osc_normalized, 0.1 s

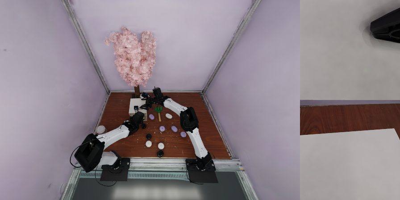R 446 137 159, 7 90 -43, 100 -8 1, 87. L 333 168 130, 81 4 -58, 5 -100 0, 9. Camera -116 50 876, 64 2 -77, 1 -100 -1

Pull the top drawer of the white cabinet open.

[0.000, 0.000, 0.000, 0.000, 0.000, 0.000, -1.00, -0.019, 0.002, 0.005, -0.001, 0.012, 0.001, 1.00]
